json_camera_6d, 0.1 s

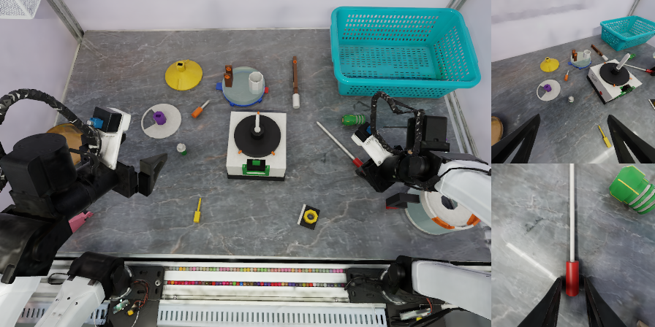R 301 12 718, -23 0 97, 81 -55 20, 31. L -201 -28 546, 39 -49 77, 89 41 -20, 95. Camera 693, -3 -38 -92
{"right": {"position": [0.301, 0.012, 0.718], "rotation": [-0.538, -0.834, -0.127, 0.810, -0.552, 0.197], "gripper": 0.031}, "left": {"position": [-0.201, -0.028, 0.546], "rotation": [0.218, -0.769, -0.601, 0.893, 0.406, -0.195], "gripper": 0.095}}

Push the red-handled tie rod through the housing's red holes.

{"right": {"position": [0.301, 0.012, 0.718], "rotation": [-0.538, -0.834, -0.127, 0.810, -0.552, 0.197], "gripper": 0.000}, "left": {"position": [-0.201, -0.027, 0.546], "rotation": [0.218, -0.768, -0.602, 0.893, 0.406, -0.195], "gripper": 0.095}}
